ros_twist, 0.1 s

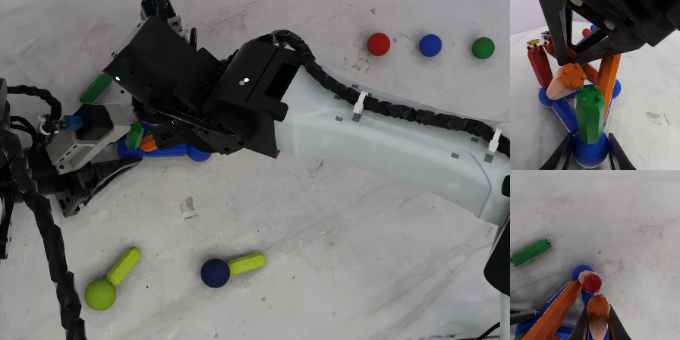R 345 62 75, 56 -4 -83, 30 -92 25, 17. L 298 123 24, 34 -91 -24, -94 -35 1, 33. Camera 3 201 728, 34 -30 -89, -11 -95 27

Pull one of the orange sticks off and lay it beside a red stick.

right_twist: {linear: {x: 0.011, y: -0.028, z: 0.013}, angular: {x: 0.00, y: 0.00, z: 0.00}}
right_gripper: {position: 0.000}
left_twist: {linear: {x: 0.000, y: 0.004, z: 0.000}, angular: {x: 0.00, y: 0.00, z: 0.00}}
left_gripper: {position: 0.000}
